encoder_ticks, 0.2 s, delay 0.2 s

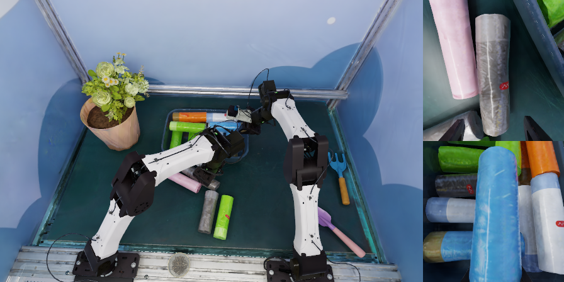R joints 11 138 125 -63 -37 -77, 492 -113 108, 9 62 -78, 99 -2 10, 35. L joints -50 129 112 -77 -12 -109, 295 3 82, 12 18 -98, 85 -53 1, 60. Camera -96 -42 870, 56 4 -82, 5 -100 -1
2175,3621,3471,1326,1632,1176,35,1474,3520,3321,1174,1917,813,60

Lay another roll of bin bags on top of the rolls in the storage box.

2182,3678,3477,1434,1651,1197,28,1459,3570,3253,1277,1896,782,60
